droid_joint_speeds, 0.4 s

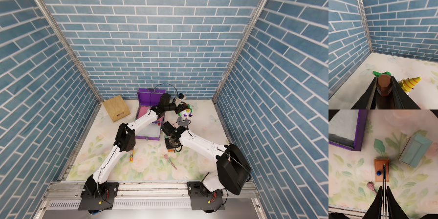R joints 41 88 59 -51 6 28, 237 -120 79, 20 5 -98, 22 -98 0, 11. L joints -40 152 141 -2 30 7, 490 -227 196, 31 -93 -21, -95 -32 0, 28. Camera -54 -58 801, 64 -1 -77, -1 -100 1

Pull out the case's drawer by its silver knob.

[0.00, 0.01, 0.00, 0.00, 0.00, 0.01, 0.91, 0.00, 0.00, 0.00, 0.00, 0.00, 0.00, 0.77]
